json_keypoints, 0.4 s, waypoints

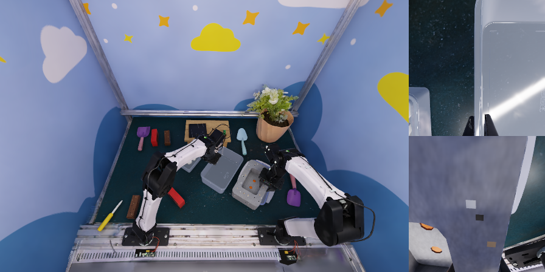R 190 -243 111, -10 12 -99, -58 -81 -4, 28. L 361 2 77, 26 -17 -95, -57 -82 0, 6. Camera -121 65 880, 63 -2 -78, -1 -100 2
{"right": {"points": [201.8, -257.2, 229.2, 203.7, -223.0, 111.7, 175.7, -262.0, 109.7]}, "left": {"points": [330.2, 22.8, 191.3, 353.5, -8.6, 77.1, 368.5, 13.2, 77.2]}}

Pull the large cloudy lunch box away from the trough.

{"right": {"points": [202.0, -257.2, 229.4, 195.7, -234.4, 111.3, 184.0, -250.7, 110.5]}, "left": {"points": [310.3, 60.3, 261.2, 339.2, 36.6, 146.8, 347.7, 54.7, 146.9]}}
